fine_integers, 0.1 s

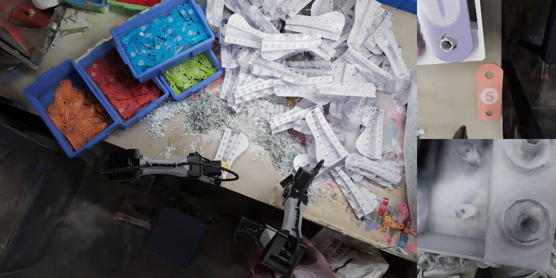R 255 -351 14, 32 -15 -94, -45 -89 -1, 1. L 128 53 46, 0 2 -100, -100 1 0, 39. Camera 51 -40 1408, 16 7 -98, 41 -91 0
25488,-35082,1422,29380,-7001,5335,132,12753,5297,4628,-22017,22190,263,3873

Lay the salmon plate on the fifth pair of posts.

25490,-35080,1423,29381,-7001,5336,0,12825,4889,3492,-22046,22208,129,3866
